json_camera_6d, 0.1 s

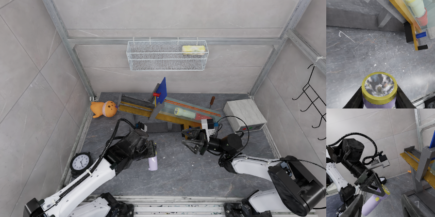R 90 119 704, -97 -25 -4, 11 -56 82, 58. L -56 179 766, 37 7 93, 92 -20 -35, 45. Camera 896, 0 -63 -77
{"right": {"position": [0.090, 0.119, 0.704], "rotation": [0.229, -0.789, -0.570, 0.107, -0.561, 0.821], "gripper": 0.058}, "left": {"position": [-0.056, 0.179, 0.766], "rotation": [-0.160, -0.977, 0.141, 0.917, -0.200, -0.346], "gripper": 0.045}}

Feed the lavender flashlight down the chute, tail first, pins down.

{"right": {"position": [0.089, 0.125, 0.708], "rotation": [0.217, -0.800, -0.560, 0.106, -0.551, 0.828], "gripper": 0.058}, "left": {"position": [-0.056, 0.146, 0.751], "rotation": [-0.444, -0.895, 0.031, 0.825, -0.422, -0.375], "gripper": 0.000}}
